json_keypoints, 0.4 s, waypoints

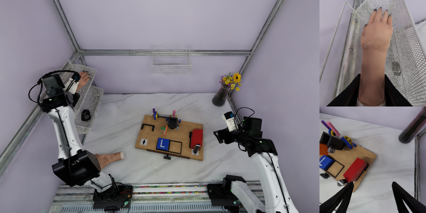R 254 -284 215, 67 22 -71, 30 -95 0, 80. L 389 522 364, 71 42 -56, -3 -78 -62, 47. Camera -119 71 883, 63 -2 -77, -2 -100 1
{"right": {"points": [174.0, -309.8, 300.3, 239.1, -236.2, 215.2, 269.6, -331.5, 214.9]}, "left": {"points": [303.6, 471.5, 431.1, 387.9, 496.4, 342.9, 389.6, 548.5, 384.5]}}

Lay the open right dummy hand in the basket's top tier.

{"right": {"points": [174.1, -309.8, 300.3, 239.2, -236.0, 215.3, 269.8, -331.7, 215.0]}, "left": {"points": [307.9, 473.4, 412.8, 389.1, 517.5, 335.5, 389.8, 534.5, 349.0]}}
